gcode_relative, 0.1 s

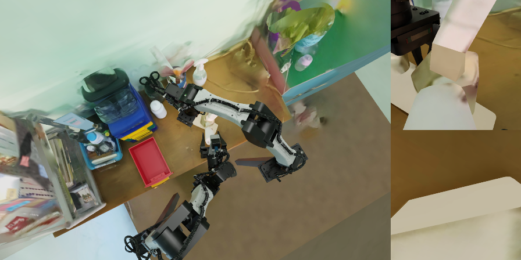R 373 -59 16, -5 5 -100, 51 -86 -6, 71. L 252 -87 62, 89 -37 -26, -39 -92 -3, 59. Camera 189 23 928, 13 -7 -99, -48 -88 0

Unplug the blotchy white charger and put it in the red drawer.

T1 G91 G1 X-0.3 Y0.3 Z0.0 A0.1 B0.1 C0.1 S31.0
T2 G91 G1 X0.3 Y0.7 Z0.2 A0.1 B0.0 C0.2 S18.3
